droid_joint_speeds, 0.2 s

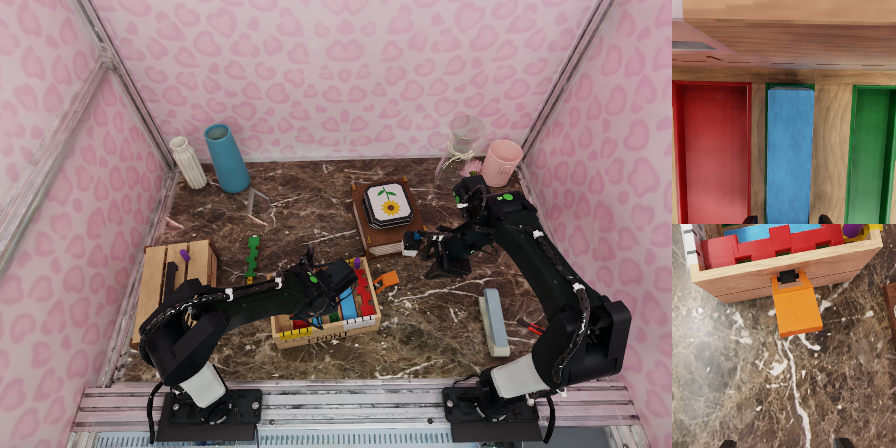R joints 11 86 77 -76 -27 -77, 249 -174 187, -2 47 -88, 100 1 -1, 44. L joints -53 95 56 -42 -16 -62, 220 87 46, 31 6 -95, 19 -98 0, 28. Camera -136 20 940, 55 1 -83, -1 -100 -2

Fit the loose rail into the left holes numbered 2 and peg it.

[0.34, 0.46, 0.49, -0.01, 0.12, 0.18, 0.65, 0.00, -0.11, 0.23, -0.34, 0.00, 0.01, 0.65]
